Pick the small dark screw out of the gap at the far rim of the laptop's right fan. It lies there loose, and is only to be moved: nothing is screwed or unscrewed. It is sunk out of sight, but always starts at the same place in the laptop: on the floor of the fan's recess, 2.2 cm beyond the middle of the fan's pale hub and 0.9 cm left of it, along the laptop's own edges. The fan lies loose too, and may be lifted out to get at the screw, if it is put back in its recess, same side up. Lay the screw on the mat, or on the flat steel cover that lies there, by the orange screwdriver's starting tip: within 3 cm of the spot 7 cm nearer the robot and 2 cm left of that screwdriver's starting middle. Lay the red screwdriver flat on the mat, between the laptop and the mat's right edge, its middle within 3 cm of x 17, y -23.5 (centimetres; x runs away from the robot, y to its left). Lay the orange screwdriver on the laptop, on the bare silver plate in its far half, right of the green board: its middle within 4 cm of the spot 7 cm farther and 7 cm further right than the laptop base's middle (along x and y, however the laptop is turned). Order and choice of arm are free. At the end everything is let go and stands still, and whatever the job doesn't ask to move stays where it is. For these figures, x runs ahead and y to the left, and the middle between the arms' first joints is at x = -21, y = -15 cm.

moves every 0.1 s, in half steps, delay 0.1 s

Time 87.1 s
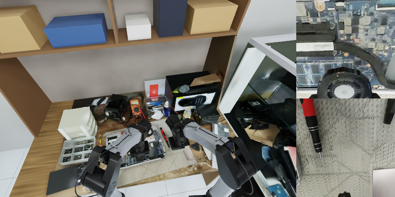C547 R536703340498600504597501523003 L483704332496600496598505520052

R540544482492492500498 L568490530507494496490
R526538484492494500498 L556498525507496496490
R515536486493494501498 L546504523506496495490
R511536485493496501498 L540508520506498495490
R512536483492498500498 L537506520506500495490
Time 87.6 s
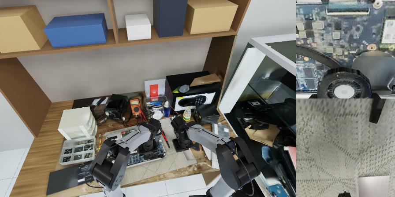C547 R541708340498600505597501526003 L492706335496600497597505523052

R512536483490500501498 L536502518506500495490
R512536483490500501498 L533500518506500495490
R513538482489500500498 L535500520506500495490
R512538481489498500498 L535500520506502495490
R512540481489498500498 L533500518506502495490
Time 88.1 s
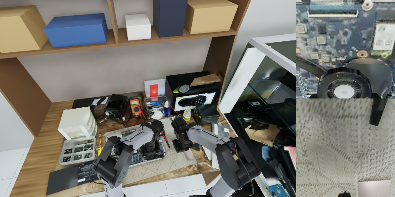C547 R541709340497600506597501526003 L495709336495600497597505524052

R511538479489498500498 L529496517506502495490
R511536479487500498498 L526492517507502493490
R512534481487500498498 L523490516507502493490
R512532481487500498498 L522490515506502495490
R512532481487500498498 L521490514506502495490
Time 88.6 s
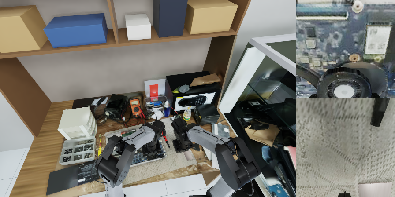C547 R541710340497600507596501526003 L496710336496600497597505524052

R512532481487500498498 L521490514506502495490
R509528483489500500498 L517492512504502496490
R503516489493498501498 L511494509
R500506494 L507498505
hold
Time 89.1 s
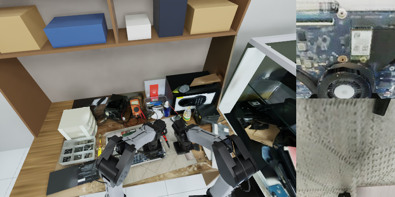C547 R543714338498600501596501526003 L498708338497600500597503523052

hold
hold
hold
R500500500500502500514 L501502501
R500500500500502500512 L503504500
R500470503501500501508 L501506499
